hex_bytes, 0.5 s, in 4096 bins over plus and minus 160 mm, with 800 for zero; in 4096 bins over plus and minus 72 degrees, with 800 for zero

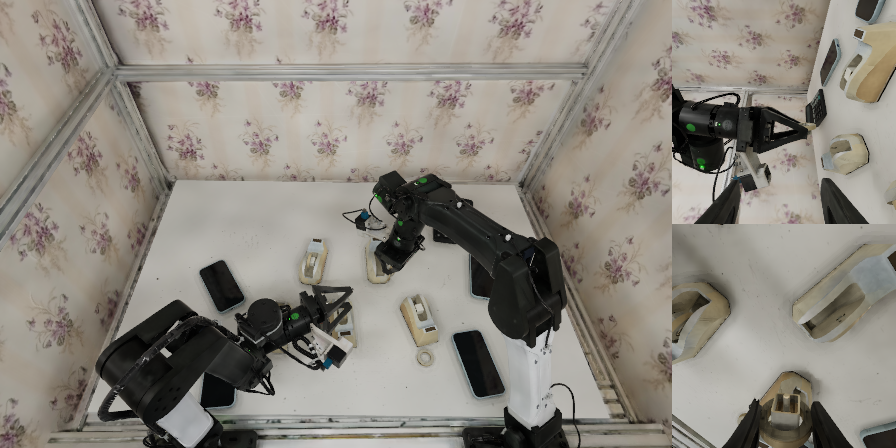R 135 742 490, -12 99 1, 63 7 77, 36. L 29 709 382, 88 2 47, -1 100 -2, 57. Camera 870, 1 77 64, 100 -1 0

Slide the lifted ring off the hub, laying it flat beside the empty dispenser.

51D6486DC731818CA2AC3B787E98F47F765881161A
